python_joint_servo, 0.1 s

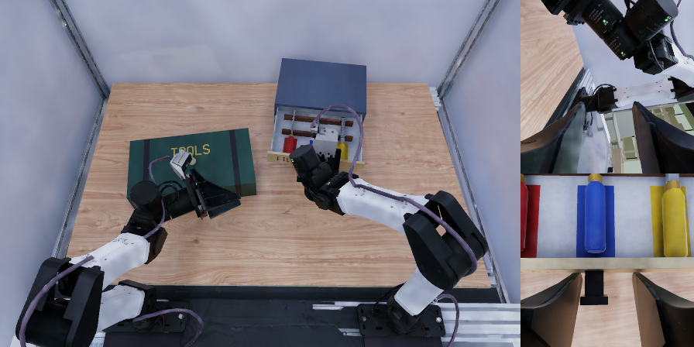R joints 40 94 55 -5 40 29, 369 -122 108, 84 -14 -52, -14 -99 4, 49. L joints -14 66 16 52 51 -78, 224 91 209, 42 -91 1, -20 -8 98, 45. Camera -176 13 974, 52 2 -85, 1 -100 -1
right.servo_j([0.702, 1.639, 0.959, -0.082, 0.707, 0.510])
right.gripper.move(0.049)
left.servo_j([-0.253, 1.154, 0.272, 0.900, 0.892, -1.361])
left.gripper.move(0.045)

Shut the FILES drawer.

right.servo_j([0.633, 1.720, 1.070, -0.035, 0.637, 0.444])
left.gripper.move(0.046)
